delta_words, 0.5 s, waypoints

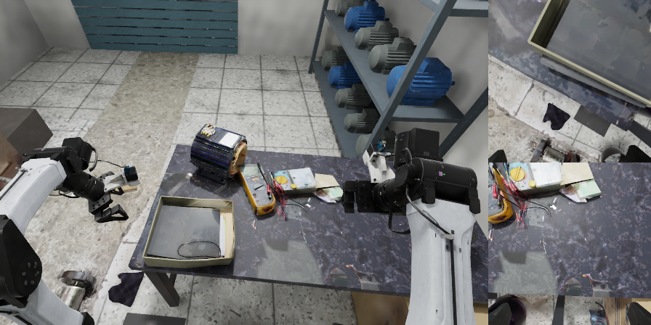R 294 496 334, 3 89 46, 100 -1 -5, 95. L -348 651 418, 36 92 16, 42 0 -91, 95. Camera 801, 2 74 67, 100 -2 0

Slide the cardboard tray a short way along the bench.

L right 23 down 26 away 13 cw 18 tipright 2
